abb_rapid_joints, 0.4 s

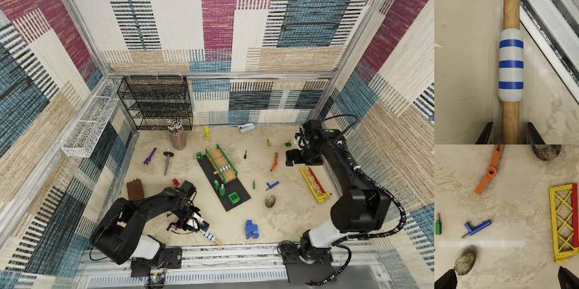R joints -2 91 86 -73 -1 -2, 327 -315 189, 20 0 -98, -1 -100 0, 94. L joints -29 82 32 -42 29 96, 115 148 17, -28 -41 -87, -82 57 0, 32. Camera -111 61 889, 62 -2 -78, -3 -100 0
T_ROB_R: MoveAbsJ [-1.7,90.7,85.9,-72.6,-0.6,-1.7], vmax, fine, tool0;
T_ROB_R: g_MoveTo 94.2;
T_ROB_L: MoveAbsJ [-29.5,82.3,31.7,-41.9,29.3,96.3], vmax, fine, tool0;
T_ROB_L: g_MoveTo 31.6;

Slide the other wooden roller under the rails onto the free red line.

T_ROB_L: MoveAbsJ [-29.9,82.2,31.6,-41.4,29.4,95.6], vmax, fine, tool0;
T_ROB_L: g_MoveTo 0.0;
